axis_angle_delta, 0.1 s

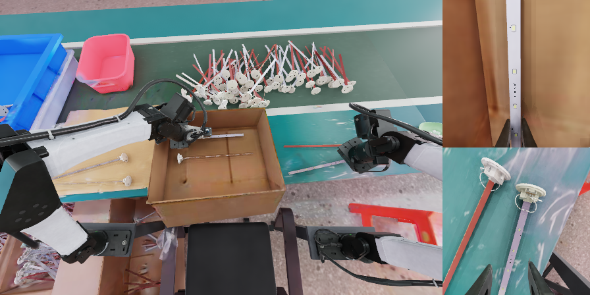R 281 -448 63, 18 -32 -93, -88 -48 -1, 35. L 369 144 37, 26 -12 -96, -96 -8 -26, 10. Camera 96 1 613, 37 1 -93, 1 -100 -1

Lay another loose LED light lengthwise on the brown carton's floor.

right position: 0.2 -1.2 -3.3; rotation: 0.01 0.05 -1.00 11.4; gripper: 3.6
left position: 0.0 0.1 -0.6; rotation: 1.00 0.07 0.03 0.4; gripper: 3.6
